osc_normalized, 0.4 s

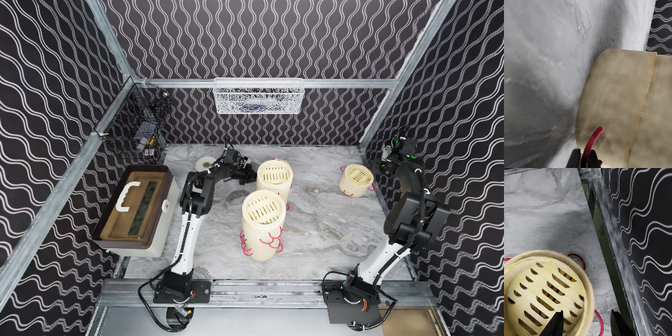R 456 -504 163, 55 -17 -81, -27 -96 2, 38. L 502 21 25, 7 -88 -47, 7 -47 88, 7. Camera -115 57 895, 62 0 -79, 0 -100 0

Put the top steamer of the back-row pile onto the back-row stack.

[0.005, -0.001, -0.060, 0.008, 0.006, 0.005, 0.16, 0.000, 0.000, 0.000, 0.000, 0.000, 0.000, 0.89]
